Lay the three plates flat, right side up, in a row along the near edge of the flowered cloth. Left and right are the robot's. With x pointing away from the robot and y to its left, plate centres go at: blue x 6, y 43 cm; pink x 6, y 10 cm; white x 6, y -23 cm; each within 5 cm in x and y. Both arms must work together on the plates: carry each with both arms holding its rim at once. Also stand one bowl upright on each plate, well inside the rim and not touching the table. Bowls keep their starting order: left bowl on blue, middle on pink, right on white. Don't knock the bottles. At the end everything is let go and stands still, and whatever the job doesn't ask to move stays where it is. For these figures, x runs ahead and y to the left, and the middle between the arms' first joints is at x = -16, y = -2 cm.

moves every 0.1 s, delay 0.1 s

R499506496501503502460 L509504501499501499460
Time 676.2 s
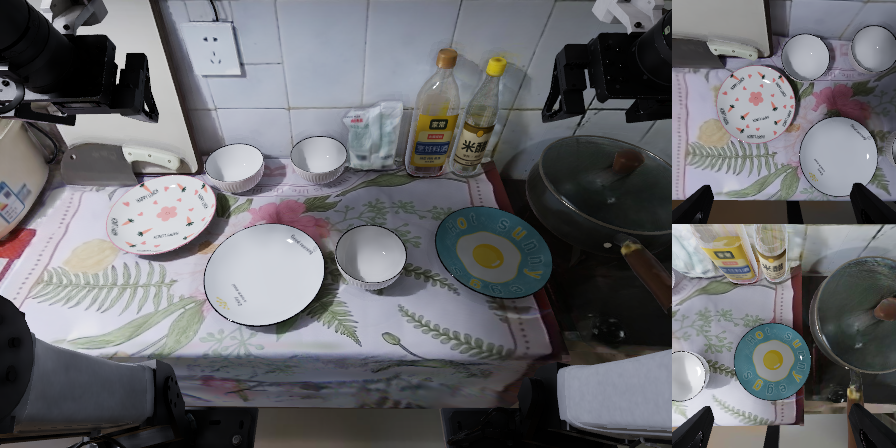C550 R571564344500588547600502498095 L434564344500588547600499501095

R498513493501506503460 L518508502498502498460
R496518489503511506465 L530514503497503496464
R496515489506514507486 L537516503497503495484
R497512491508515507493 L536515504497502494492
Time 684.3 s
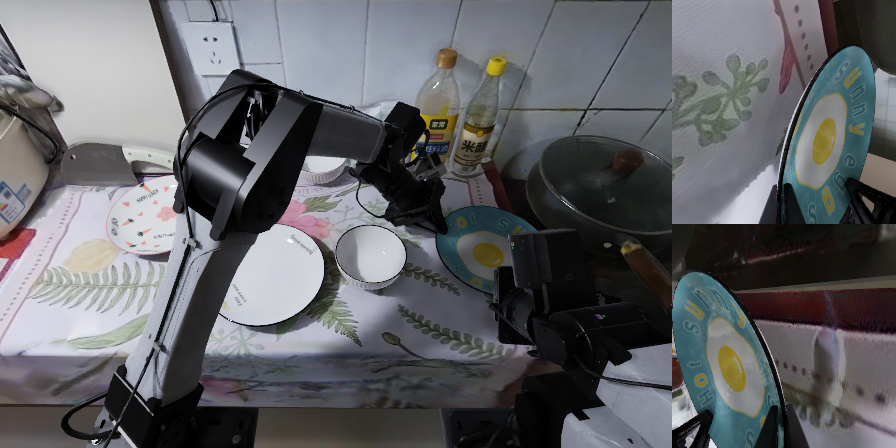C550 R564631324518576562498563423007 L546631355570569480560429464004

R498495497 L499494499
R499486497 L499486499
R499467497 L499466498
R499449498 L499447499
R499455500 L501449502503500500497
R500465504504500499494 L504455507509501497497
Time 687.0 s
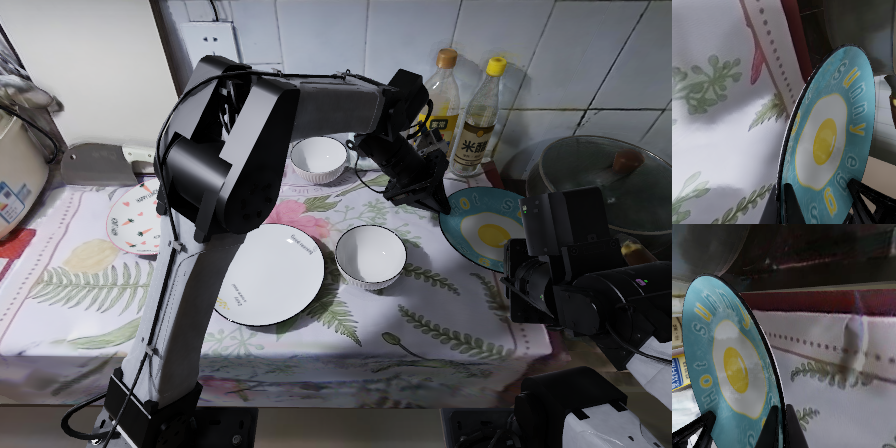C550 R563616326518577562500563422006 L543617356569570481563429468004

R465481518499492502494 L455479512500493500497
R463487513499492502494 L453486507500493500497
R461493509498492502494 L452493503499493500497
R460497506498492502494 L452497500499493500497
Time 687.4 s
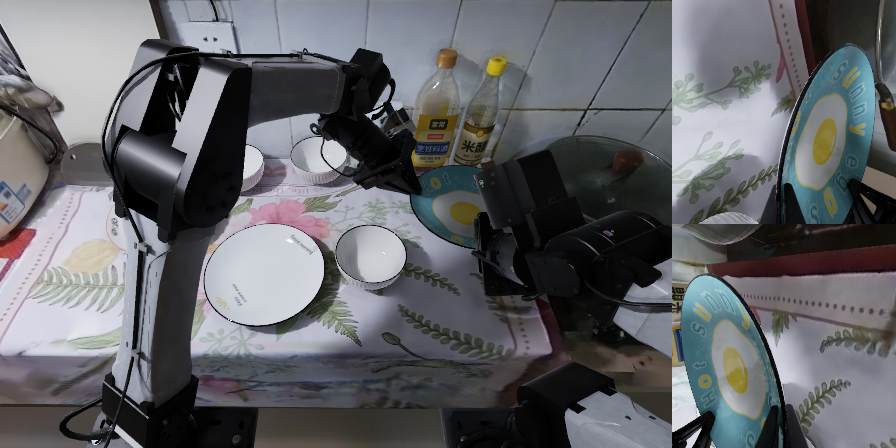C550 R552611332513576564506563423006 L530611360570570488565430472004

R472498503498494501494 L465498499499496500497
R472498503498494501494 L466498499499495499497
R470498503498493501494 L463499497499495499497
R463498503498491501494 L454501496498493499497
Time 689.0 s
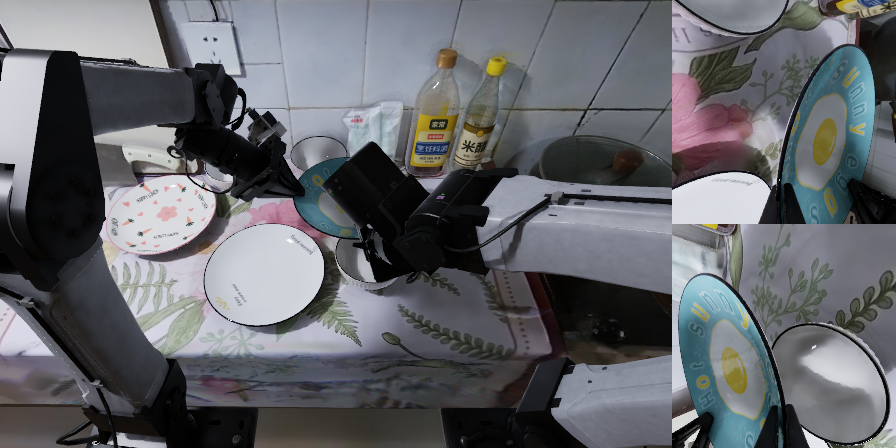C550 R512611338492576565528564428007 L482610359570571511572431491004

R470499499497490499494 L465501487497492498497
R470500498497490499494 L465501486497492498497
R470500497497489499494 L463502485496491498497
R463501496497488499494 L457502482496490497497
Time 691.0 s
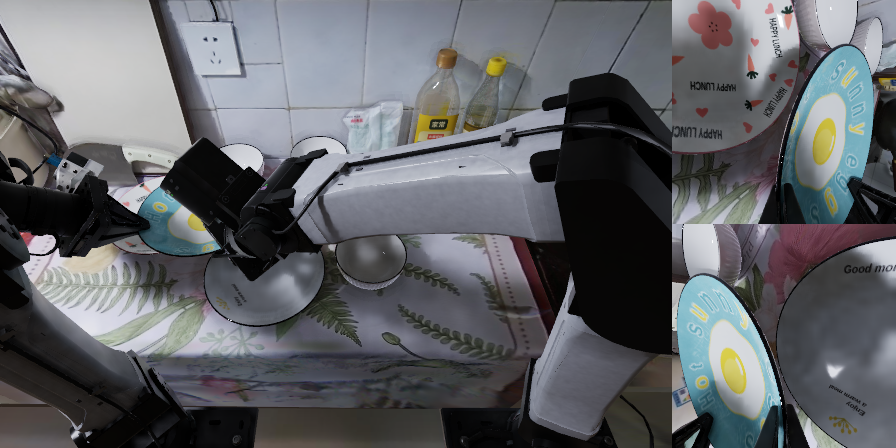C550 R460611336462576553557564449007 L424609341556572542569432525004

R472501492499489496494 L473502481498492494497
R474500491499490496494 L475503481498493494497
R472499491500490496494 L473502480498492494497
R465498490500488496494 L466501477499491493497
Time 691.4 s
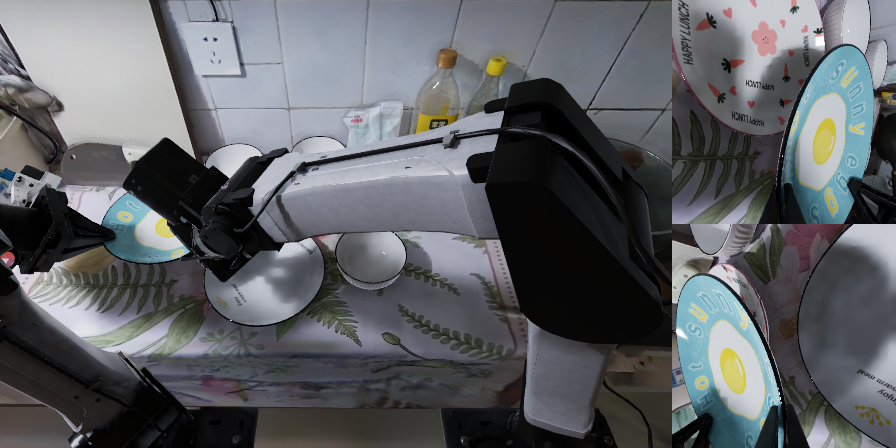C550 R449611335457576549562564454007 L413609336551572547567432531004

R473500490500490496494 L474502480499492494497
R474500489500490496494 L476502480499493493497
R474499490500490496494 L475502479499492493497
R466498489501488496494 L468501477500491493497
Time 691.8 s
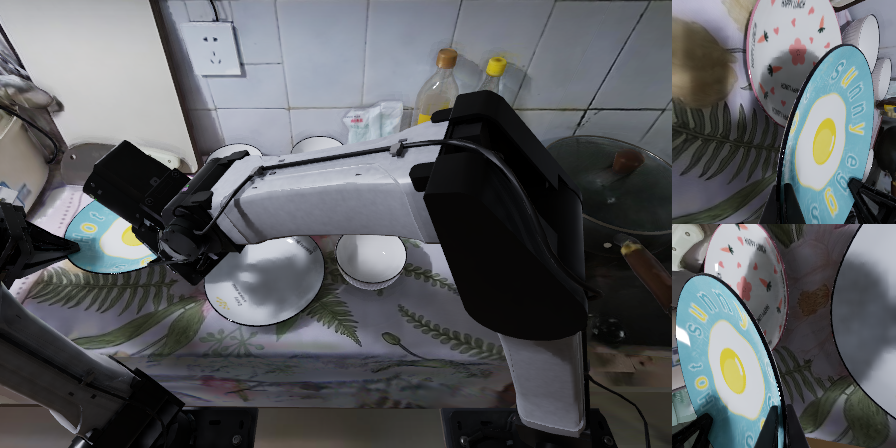C550 R438611332453576544565564459007 L402609330546572551564433537004

R474499490501489496494 L476502480500492493497
R474499488501490495494 L477502479500493493497
R474498488501490495494 L475502478500492492497
R467498487501489495494 L469501476501491492497
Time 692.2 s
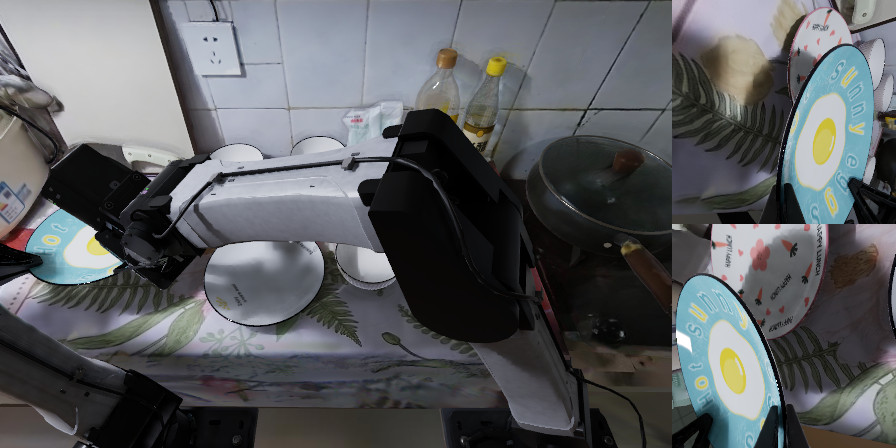C550 R427611329449576540568564465007 L392609324542573555561433543004

R475499488501490495494 L478502479501493493497
R476503487501490495494 L479506479501493492497
R476505487502491495494 L478509479501493492497
R469508486502490495494 L472511477501492492497
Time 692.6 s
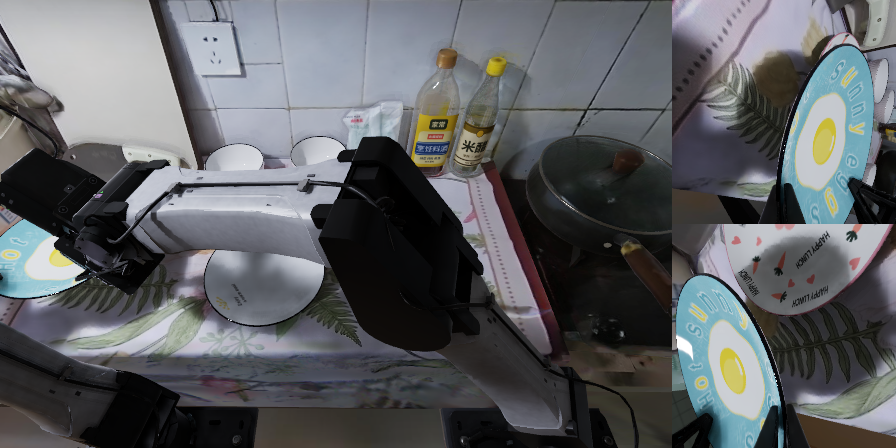C550 R416611326446576535571564471007 L381610318537573558557433548004

R477507487502491495494 L481511480501493492497
R484516489502491495494 L487520482501493492497
R490523493502491495494 L492527485502493492497
R490527496503491495494 L492532488502493492497
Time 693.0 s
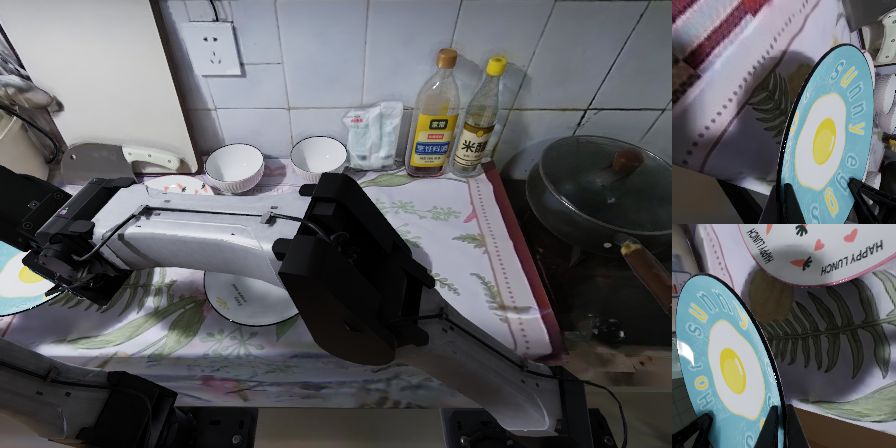C550 R406615323443576532573564475007 L373613312533573560554434552004

R492531497503491495494 L495535489503493492497
R497528498503491495494 L501533491503493492497
R501524500503492495494 L504529493503494492497
R502520501503493496494 L505523495503494493497
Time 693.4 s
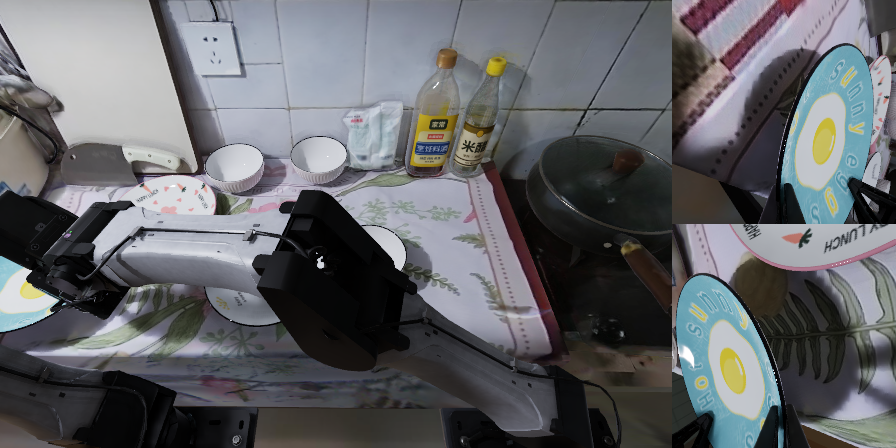C550 R403623321443577529574564478007 L370621310531573561552433554004

R502517502504493496494 L505521497503495493497
R503516503504494496494 L505520497503495493497
R503515503504494496494 L505519498503496493497
R503513502504494496494 L506517498503496493497
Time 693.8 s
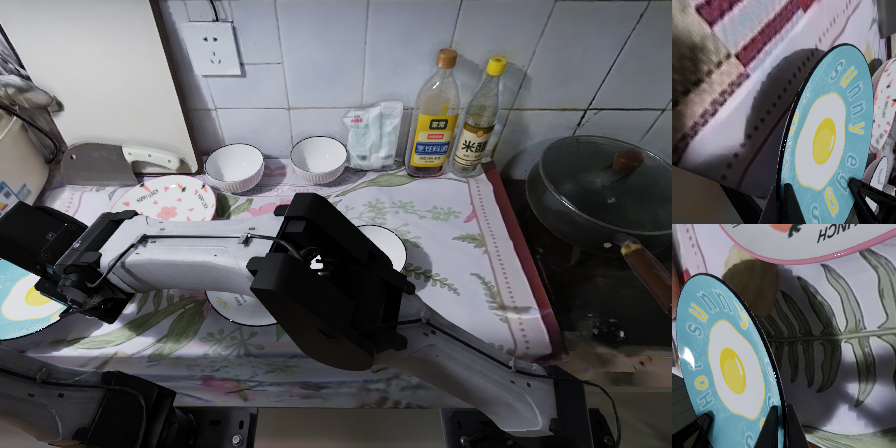C550 R403627321442577528574564479007 L369625309530573561551434555005

R504512503504495496494 L506516498503496492497
R504511503504495496494 L507515498503496492497
R505511502504495496494 L507516497503496492497
R505512502503495495494 L507516497503496492497
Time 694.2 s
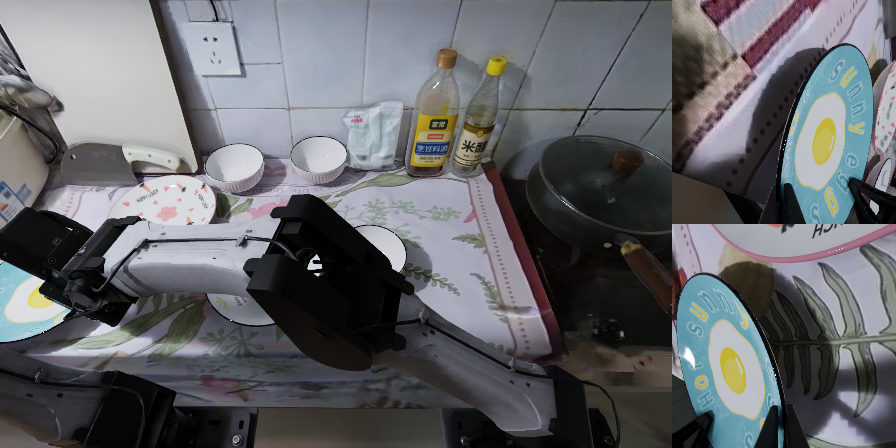C550 R402629321442576528574564480007 L369627309529573561551434555005

R505510502503495495494 L507514498503496492497
R505508502503495495494 L507512498503496492497
R505506502503496495534 L507510498503496492531
R505506502503496495534 L507510497503496492531
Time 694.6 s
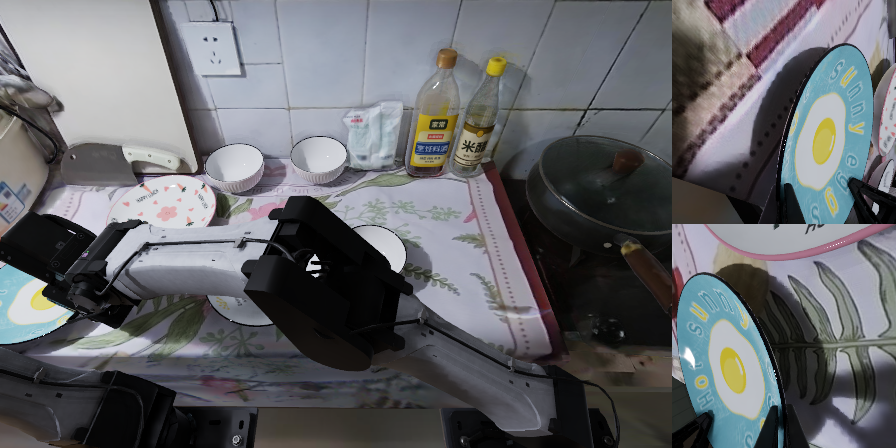C550 R402630321442576527575564482011 L368629309528574561553435554009

R505505503502498497524 L511508497502494488521
R502502506 L523505496501491479500
R501501507500504501500 L527504498500491477500
R501501507499504501500 L527502498500491477500
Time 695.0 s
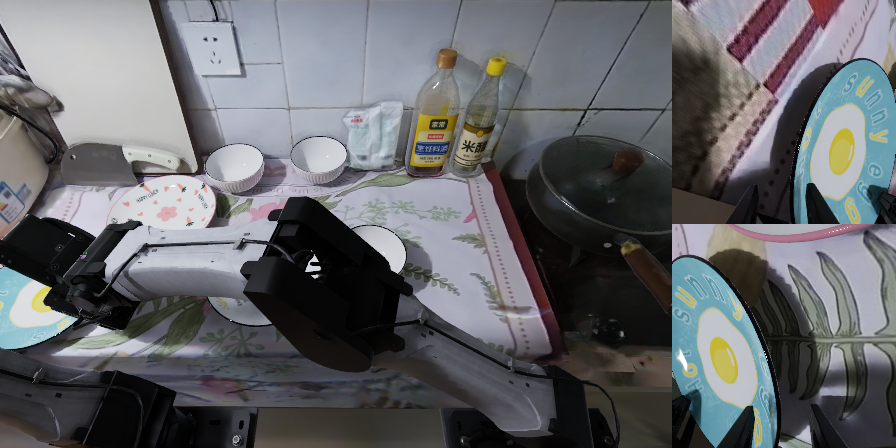C550 R403631320443578525579561489039 L364631309522575562562440550034

R501500507499504501500 L524498498500492480500
R501500506499504501500 L520495498499494484500
R500500504499503501500 L517495499499496488500
R500500504 L512496500499498492500
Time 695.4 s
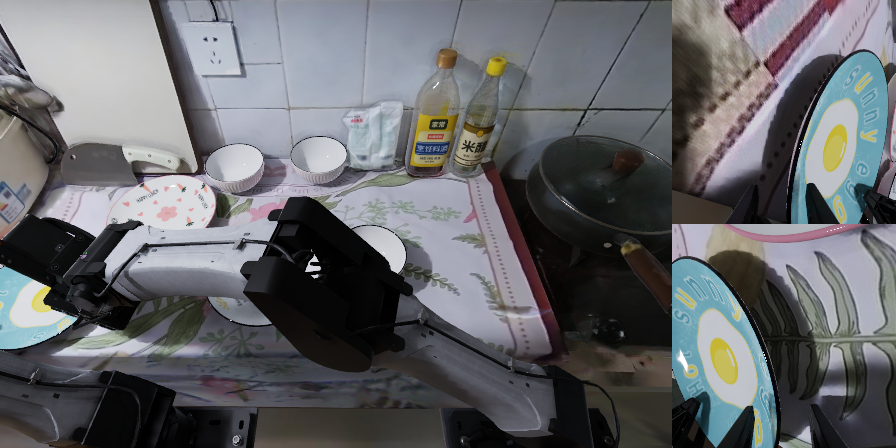C550 R403631320443578525578561487039 L368632309528572564551433553034

R500500504 L508497500500499495500
R500500503 L504497500
R499499501 L502498500
R498498500
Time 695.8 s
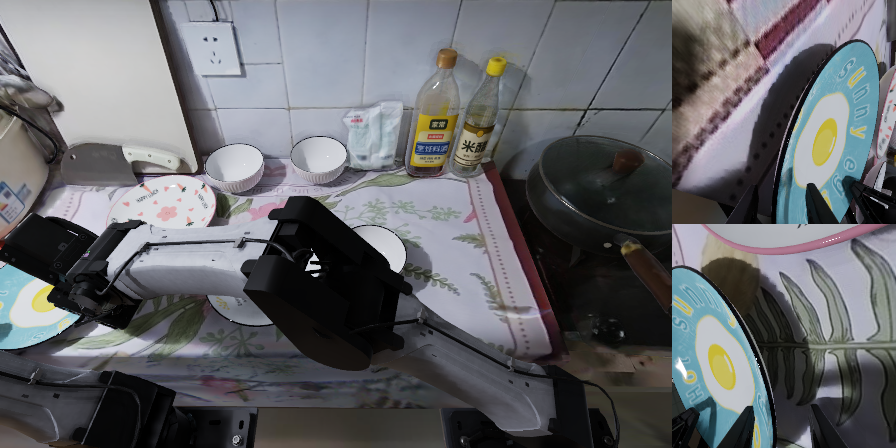C550 R404632321444578526578561485039 L371631309531570564545429554034

R498498500
R498498500
R498498500
R498497499
R499498500
hold
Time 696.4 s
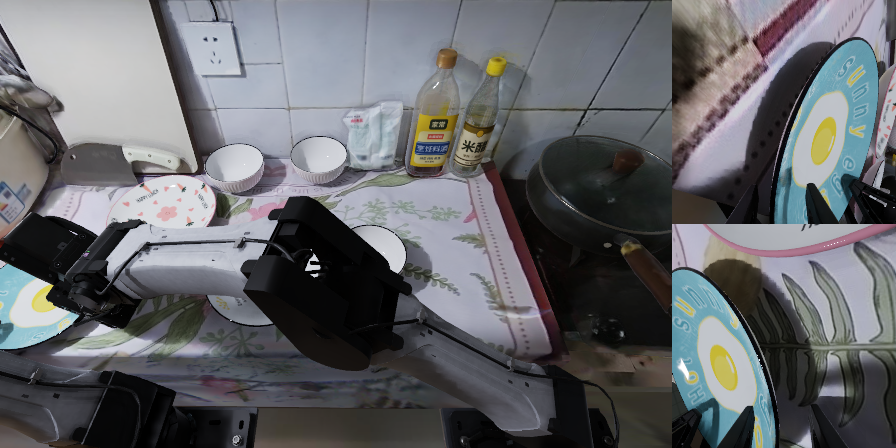C550 R403632321443578526578561485039 L371631309532570564545429554034

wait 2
R504492497 L496491495
R507483495 L494483490
R510464495500501500500 L494463489499500501500
R512443496499503500500 L495446491497499502500
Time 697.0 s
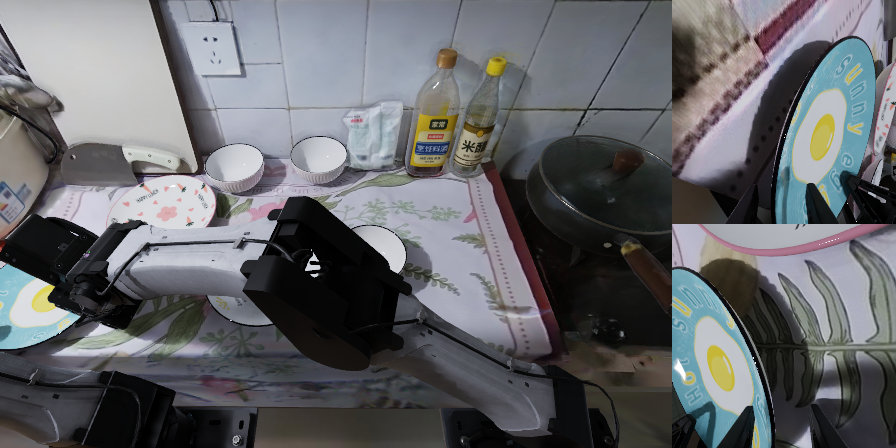C550 R404632321444579526578560485039 L370630308531569565545429554034

R524428501498506500514 L505433500494497501521
R519432501498506502514 L509447502494497500521
R531434504497508500508 L516448506492495499511
R540455507496509498500 L524466515491494497500
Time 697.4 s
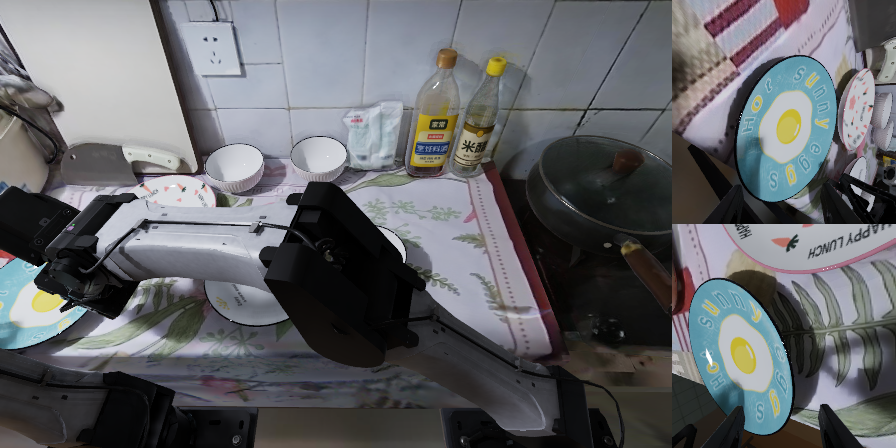C550 R407620321446580527578560482053 L369613307526571565546432557055

R550472511495510496500 L531476523490493497500
R555482512494511496500 L535483527490492498500
R553485510494511497500 L531492527490490499500
R549485508495511498500 L525498527490489501500
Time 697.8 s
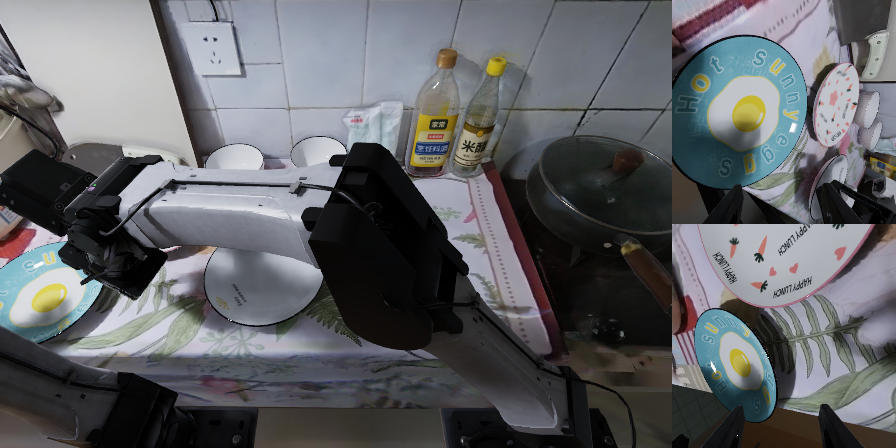C550 R419614324451583528579556473053 L379605313526574562542434562055

R547484506495511499500 L523502528490488502500
R533482503497508501500 L511502519492489503500
R533482502497508501500 L509501520492488504500
R537484502496509500500 L510501522491488504500
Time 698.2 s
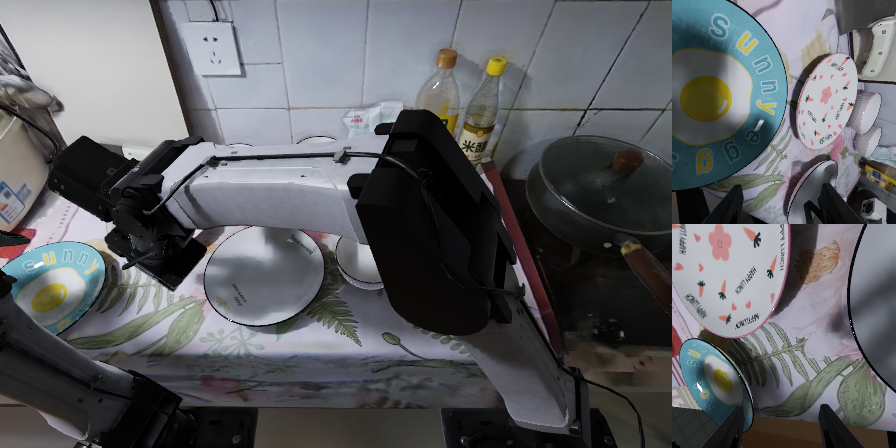C550 R433614328459586529578550461053 L391604323524579557536438570055

R546486503495510499500 L519501527490487504500
R536485502496508500500 L511499521493490505500
R538485501496509500500 L508499521493487505500
R540488498495509499500 L509500523492486505500
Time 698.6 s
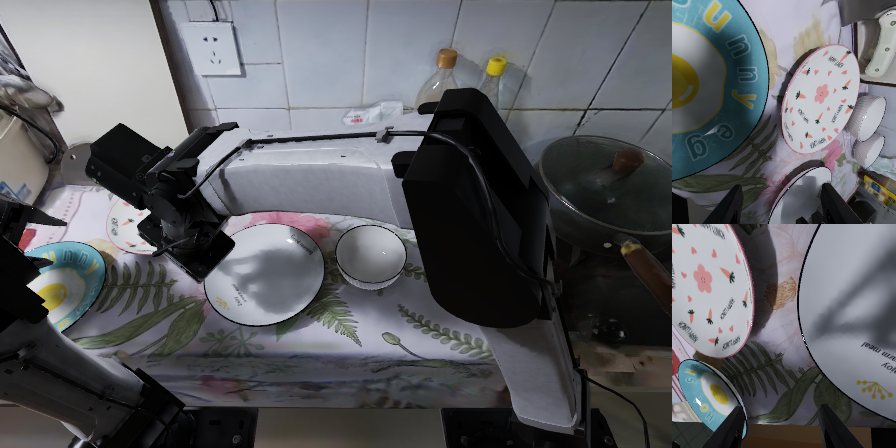C550 R443613331463588529574547453053 L400604330522583552532444576055

R549492496493510497500 L518501529491486505500
R537490496494508498500 L510498522494488505500
R540490496494509498500 L507497522495486506500
R543492493493509498500 L508498524494485506500
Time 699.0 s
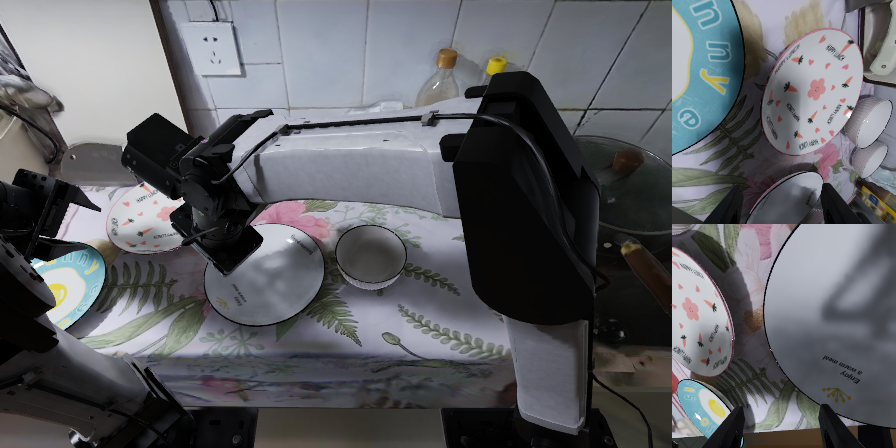C550 R454613333468590530571544444053 L408605338519587546527450582055

R552494491492510497500 L518499531493485506500
R539492490494507498500 L510497524495487506500
R539491491494508498500 L507496524496485506500
R542494489493508498500 L507494528496484507500
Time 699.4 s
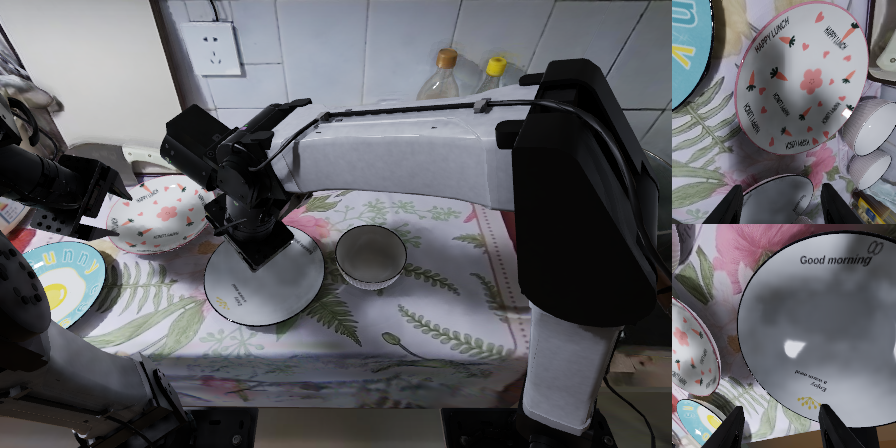C550 R464612333472592528567540437053 L417606344517590540524457587055

R551497487491510496500 L515493535495485507500
R541495488493508497500 L507493531498487507500
R540494487493508497500 L506495530497486506500
R543496484493508497500 L509496531496485506500
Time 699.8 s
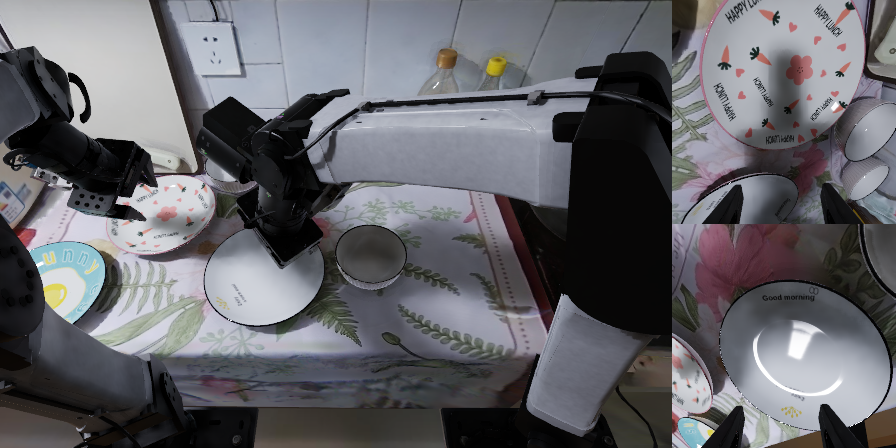C550 R476612334477594527561535429053 L425606351513593534517464592055

R552498481491509496500 L517495537495485506500
R542497484493507497500 L512496528497488506500
R541496484493507497500 L511497525497486506500
R542498481493507497500 L513497526496486506500
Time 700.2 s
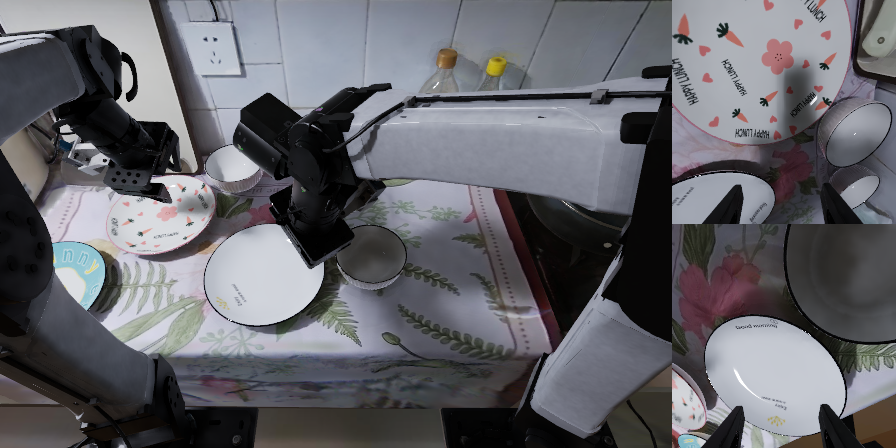C550 R486611333482595525556531423053 L432605360510595530513468594055

R550500478491509496500 L520497534495486506500
R540498481493507497500 L514498527497489505500
R540498480493507497500 L513502524496488505500
R540501478493506497500 L513504522496488505500
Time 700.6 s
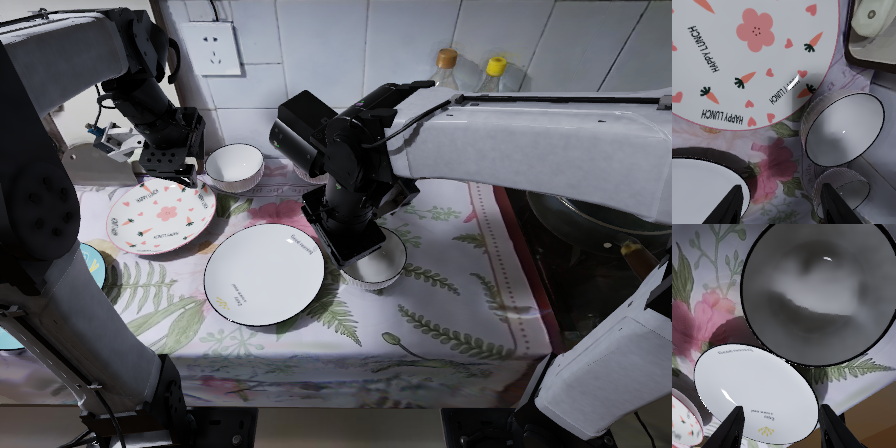C550 R497611332486596523551527418053 L440605368507596526506474596055

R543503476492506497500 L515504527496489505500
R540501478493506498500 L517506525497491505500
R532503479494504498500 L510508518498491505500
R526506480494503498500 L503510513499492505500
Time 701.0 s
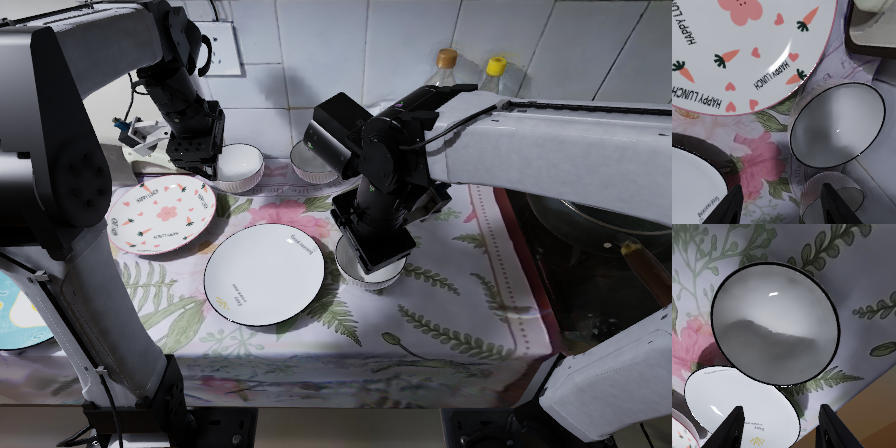C550 R508611329489597521545523414053 L447608375505598520499480598055

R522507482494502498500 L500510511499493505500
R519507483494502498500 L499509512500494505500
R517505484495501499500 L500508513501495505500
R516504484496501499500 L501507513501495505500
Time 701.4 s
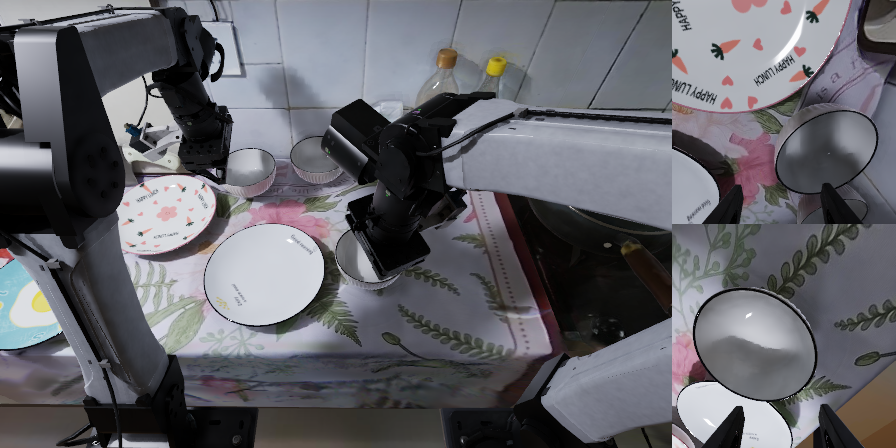C550 R512613328491598519542521412053 L448611376504599517495483599055

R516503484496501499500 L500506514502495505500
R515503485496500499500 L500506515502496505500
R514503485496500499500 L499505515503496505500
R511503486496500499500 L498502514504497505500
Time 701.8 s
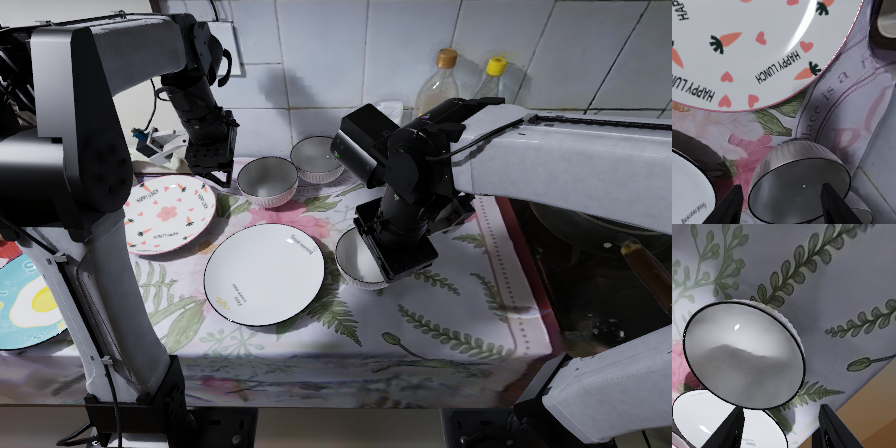C550 R515614327492598518541520411053 L449614376504599514493486599055

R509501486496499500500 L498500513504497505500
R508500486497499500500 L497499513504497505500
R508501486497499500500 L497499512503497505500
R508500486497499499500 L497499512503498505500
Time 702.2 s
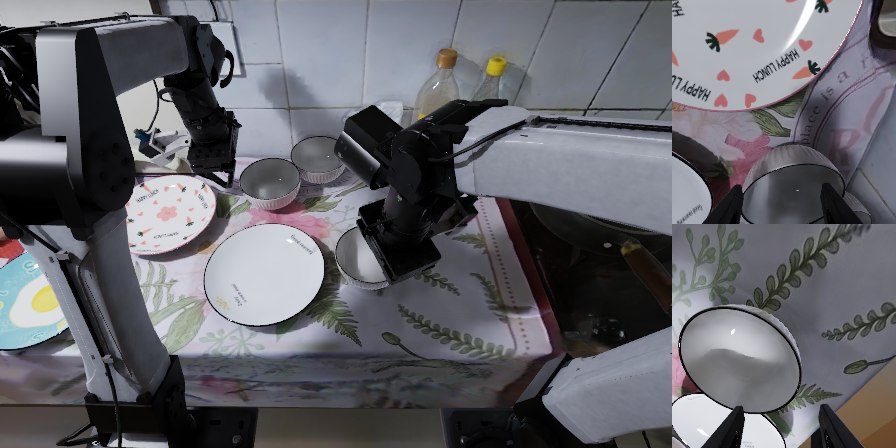C550 R516615327492598518540519411053 L450614377503599515493486599055

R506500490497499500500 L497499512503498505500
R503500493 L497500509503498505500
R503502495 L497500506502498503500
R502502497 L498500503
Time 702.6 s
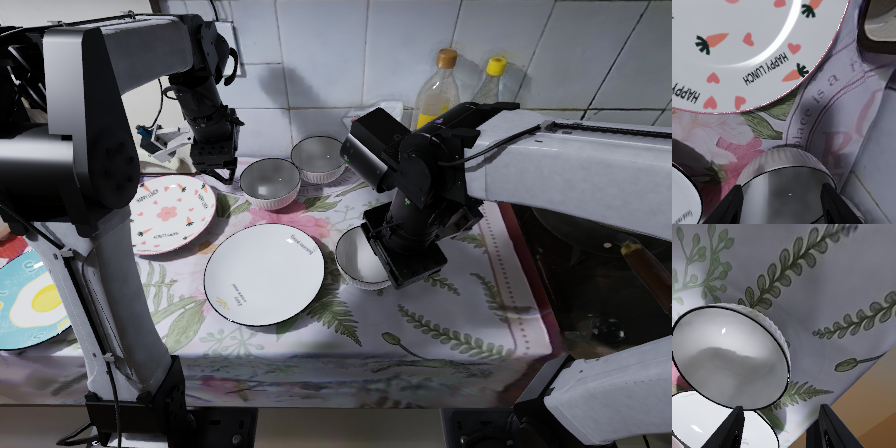C550 R517614325491598516541519411053 L449614379500599516492484598055

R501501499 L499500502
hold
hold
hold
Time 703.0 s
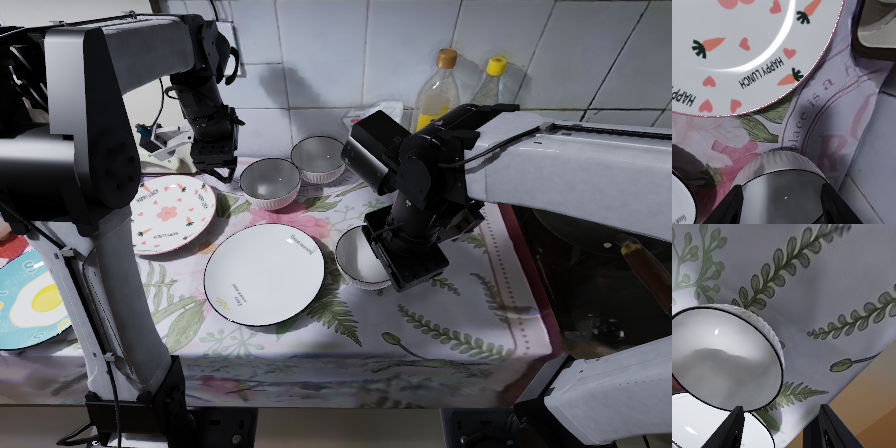C550 R517615324492599515541517411053 L449614380498598518491482598055

hold
R500503501 L509500494500501500495
R499507501 L517499488500501500495
R499512502 L528499481
R498515503 L533497474
R497515506 L532491474
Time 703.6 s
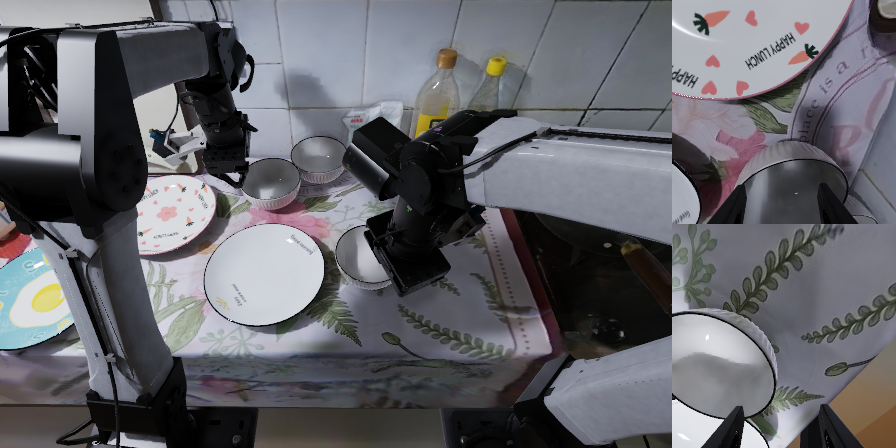C550 R518616323493599514541515410053 L454616378498599516493484598050

R496515507 L530487476503497499500
R495515507 L525491479503497499500
R495515507 L521496480502497499500
R495514507 L512507485501497500500
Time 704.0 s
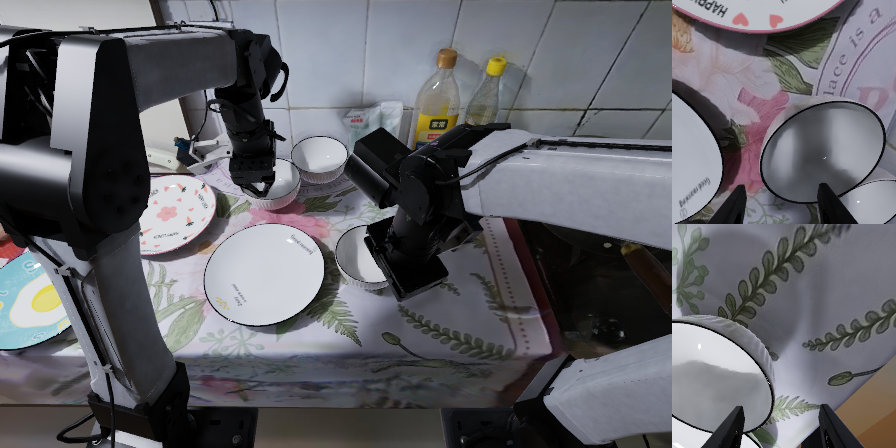C550 R518620323492599514541516410053 L465615371499599516494484598050

R495514507 L504514491501497500500
R496513506 L498516496502497500500
R496513505 L497517499502498500500
R496511505 L498515502
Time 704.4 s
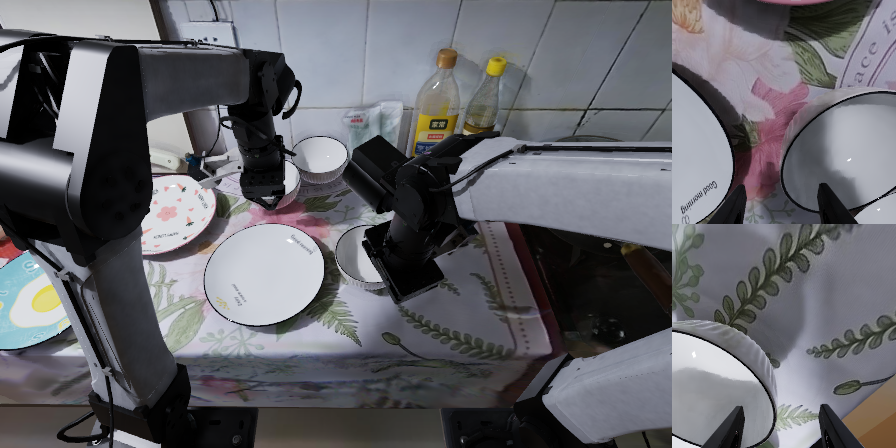C550 R518623324492599514541516410053 L469620368498599515493485599050

R496511505 L498515502
R496510505 L498515501
R497509504 L497517499
R497508504 L497515498
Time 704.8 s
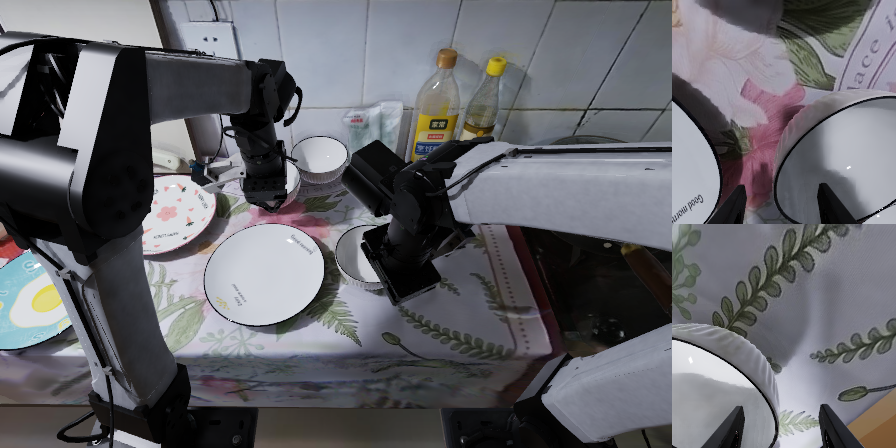C550 R517625325492599515541517410053 L469623370499598518492482598050

R498508503 L496512498
R498507502500500499495 L496509496499500500495
R498507502500500499495 L496508495499500500495
R498506502500500499492 L497507494498500501492
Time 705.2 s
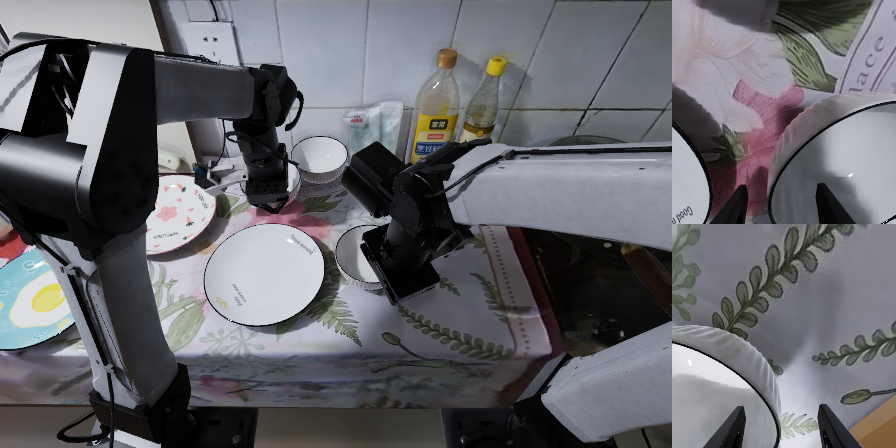C550 R517626325492599515541517411050 L469626371499598519492481598047

R499506503500500499492 L497505494498500501492
R499504502500501499492 L497504495498500501492
R500502502500501500492 L496504495498500501492
R500501501500500500492 L497504495498500500492
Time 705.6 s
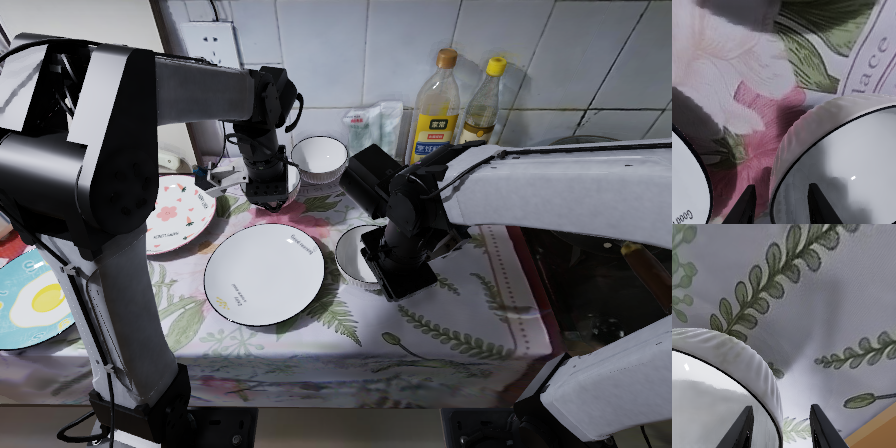C550 R517627325492599514541516410039 L469626370499598519492481598036

R500500501500501500492 L497504495498500500492
R500500500500500500492 L498502497499500500492
R501500500500500499492 L499500499500500500492
R501500500500500500492 L499500499500500500492
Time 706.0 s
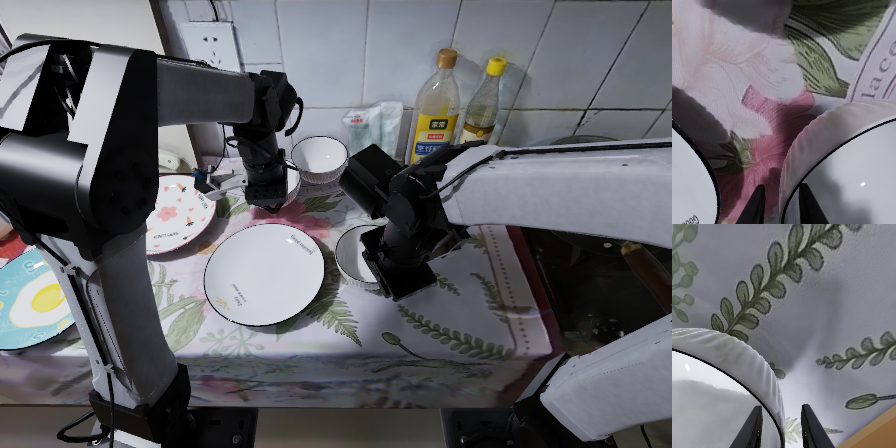C550 R517627326492599515541517410027 L469627369498598517492482598024

R501500500500500500492 L499499500500500500492
R501500500500500500492 L499499500500500500492
R500500499500500500492 L500499501500500500493
R500500499500500500493 L500499501500500500495
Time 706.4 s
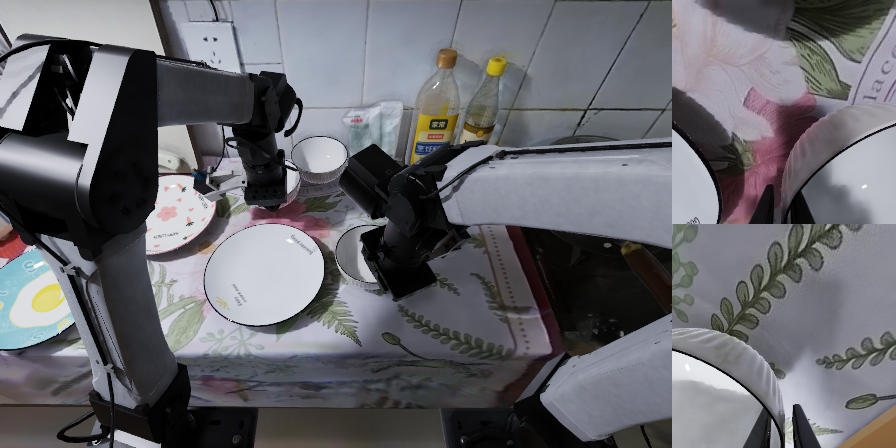C550 R517627326492599515541517410015 L469628369498598517492483598012

R500500500500500500494 L501499500500500500495
R500500500500500500495 L501499499500501500495
R500500500500500500495 L501499498500501500495
R500500499500500500495 L501499498
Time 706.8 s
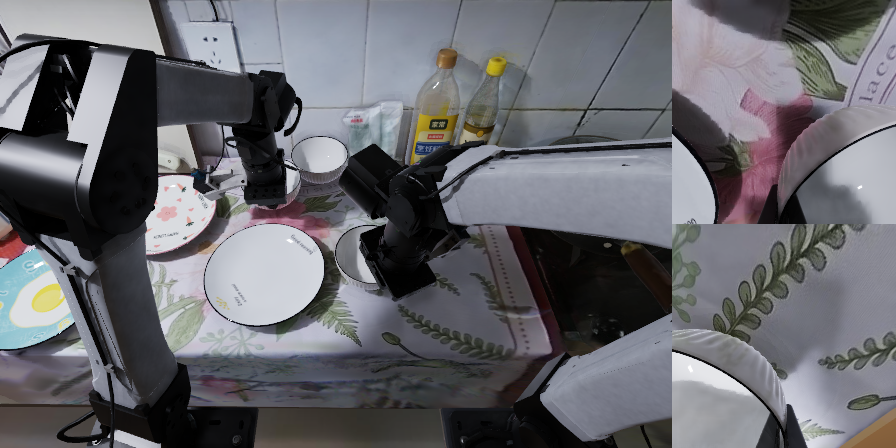C550 R516628326492599515541517411005 L468627369498598518492482598006

L502499498
L502499498499501499506
R501494499500500500506 L501494498
R501488499 L500488498
R500475500 L496475495
R500462500 L491463492
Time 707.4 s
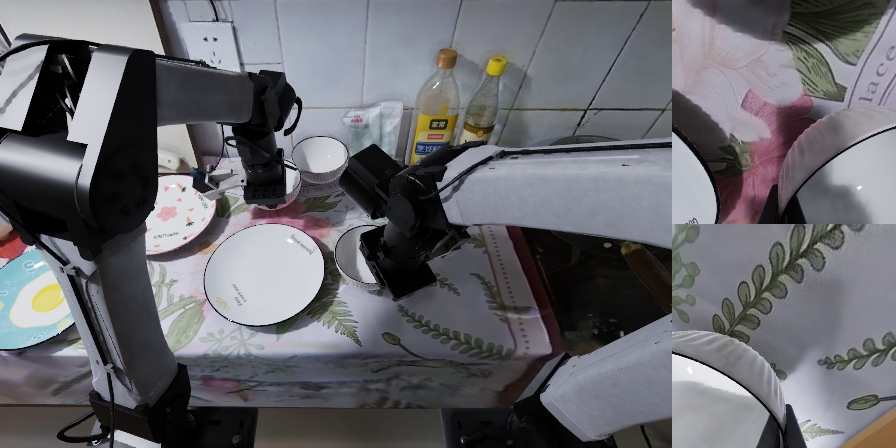C550 R517627325493599514541516410005 L468627369498599517492483598006

R497464503 L492465495
R495471506504500503500 L495469502505499499500
R497482504503500502500 L499476507507499499500
R497487503 L501482509506500499500
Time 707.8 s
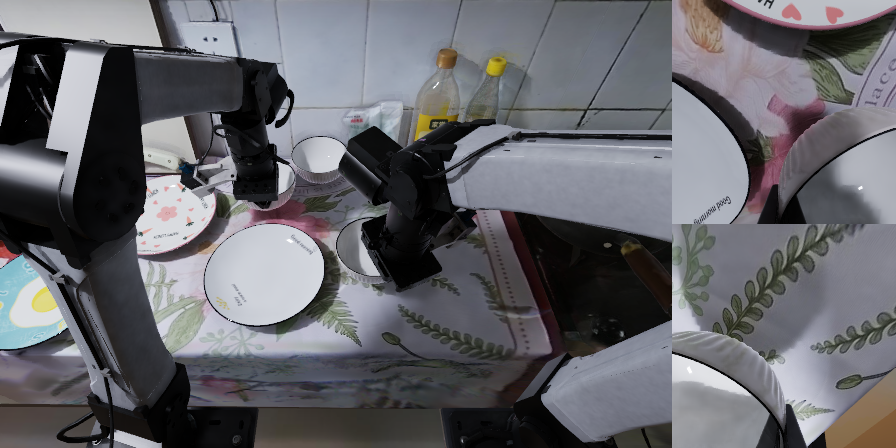C550 R517621325494599513542514410005 L466622365497599512493488599005

R496487506503500503500 L501483510506500499500
R494487508504500503500 L502483511507500499500
R494488508505500504500 L502485511507499499500
R495491505504500503500 L501488508506499499500
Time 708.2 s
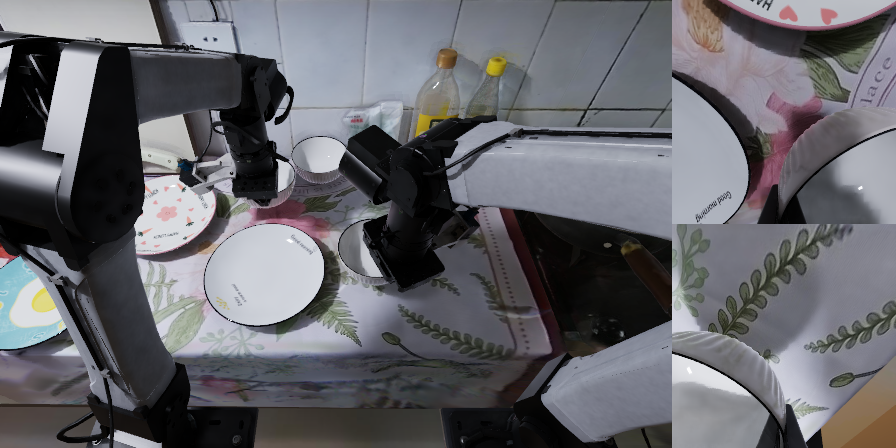C550 R518620325495599512542513410005 L466620365498599513493487599005

R498495503502500502500 L500493507504499499500
R498498503 L500498505
R498500502 L500501504
R498500501 L499501502
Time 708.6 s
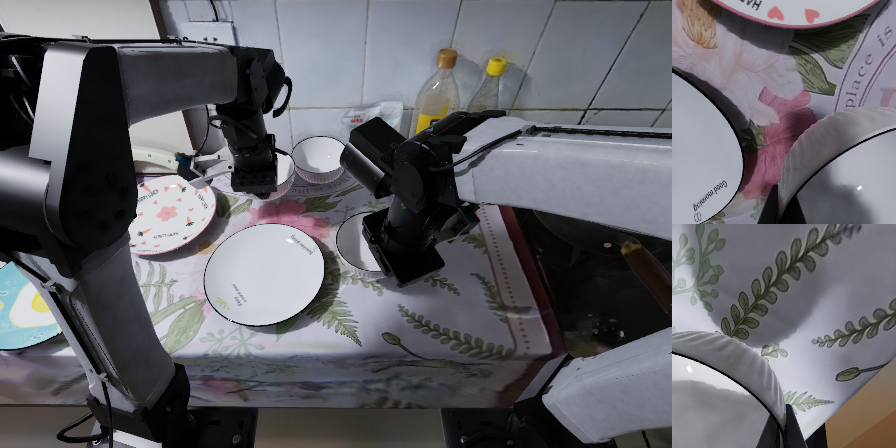C550 R517618325493599514541516410005 L466618366499599516493484598005

L499501502
L499502501
hold
hold
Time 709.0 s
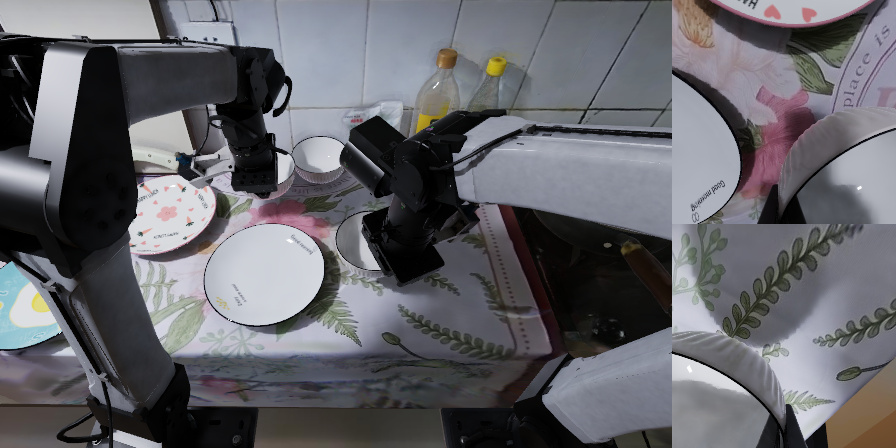C550 R517618325492599515541516410005 L466618367499599517493483598005

hold
hold
hold
hold
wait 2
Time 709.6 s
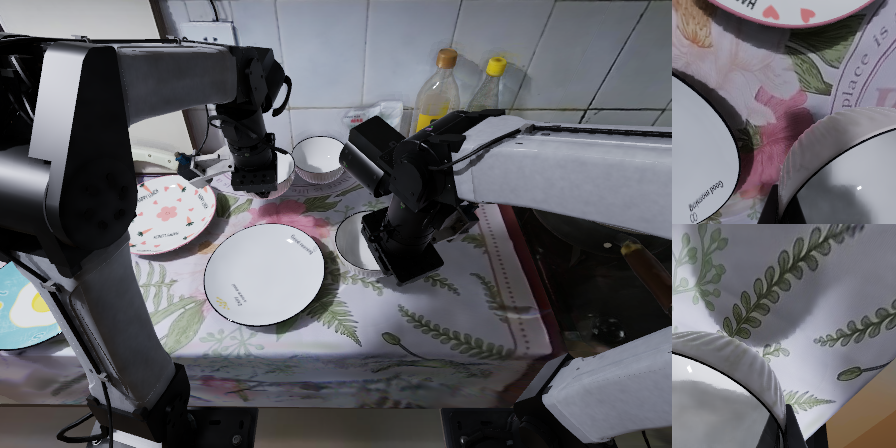C550 R517618326492599515541516410005 L466618367499598517492483598005

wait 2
R502497504 L492496494
R504494508 L485490490
R506492514 L474486482
R509492515 L468483475
